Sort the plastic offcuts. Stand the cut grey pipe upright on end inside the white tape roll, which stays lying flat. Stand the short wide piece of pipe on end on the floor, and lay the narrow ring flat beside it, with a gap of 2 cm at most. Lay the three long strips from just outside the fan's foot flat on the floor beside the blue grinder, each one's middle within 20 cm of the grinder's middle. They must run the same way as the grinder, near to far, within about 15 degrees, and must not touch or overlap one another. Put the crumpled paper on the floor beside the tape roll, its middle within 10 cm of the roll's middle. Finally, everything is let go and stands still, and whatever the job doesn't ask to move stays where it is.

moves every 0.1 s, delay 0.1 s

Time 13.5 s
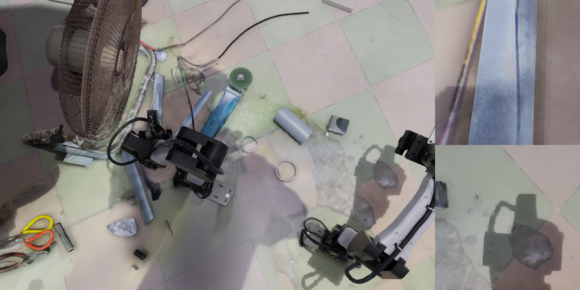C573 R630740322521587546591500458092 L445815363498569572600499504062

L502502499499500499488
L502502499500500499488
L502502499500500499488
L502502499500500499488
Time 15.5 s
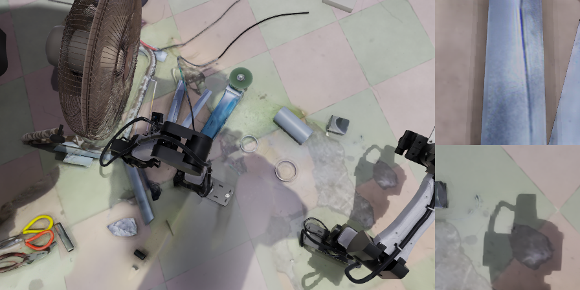C573 R630740322521587546591500458092 L454814357528572563596484476033

L487497511512518514500
L488498513510511512500
L488498514509507509500
L488495513507504508500
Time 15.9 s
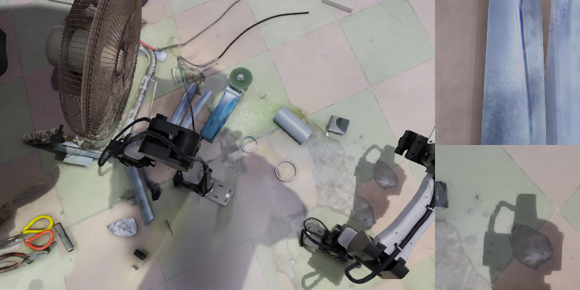C573 R630740322521587546591500458092 L455815357537570561590490458033

L489494510506502506500
L489494508505502506500
L489494507505501506500
L489494507505501506500
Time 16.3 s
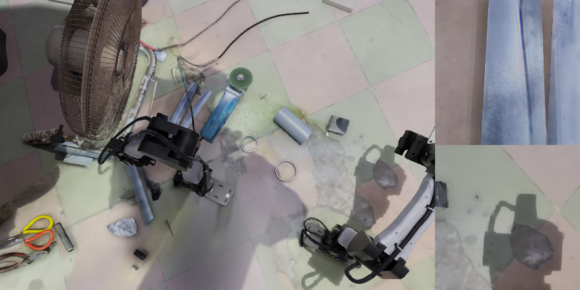C573 R630740322521587546591500458092 L454815358537570562589492456033

L489494507504501506500
L491494506504501504500
L492494505503501504500
L493495504503501503500
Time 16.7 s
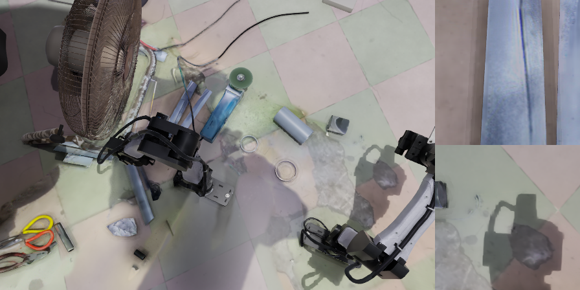C573 R630740322521587546591500458092 L453815359535570563589495455033

L496497503
L498497502
L498498501
L498498501
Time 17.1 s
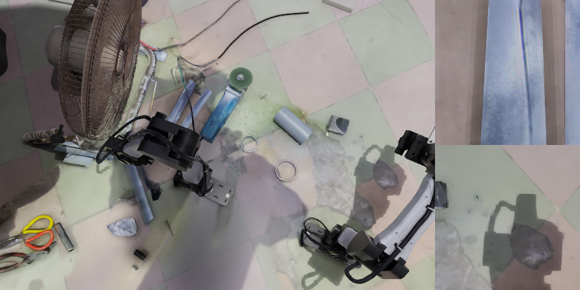C573 R630740322521587546591500458092 L452814360535569564589497455033

L498499501
L498499500
L498500500
L498501500
L498502500
L498503500
L498503500500499500514
L498503500500499500513
L498503500500499500508
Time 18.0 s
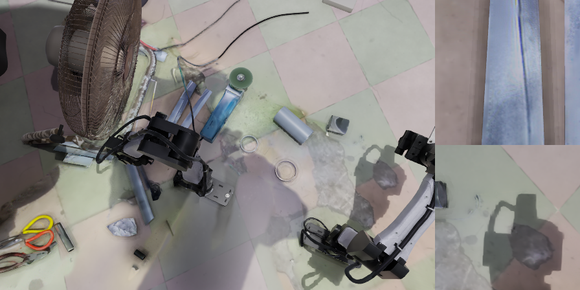C573 R630740322521587546591500458092 L452814360535569564589497454041

L498503500
L497500498
L498497496
L495490489498499500500
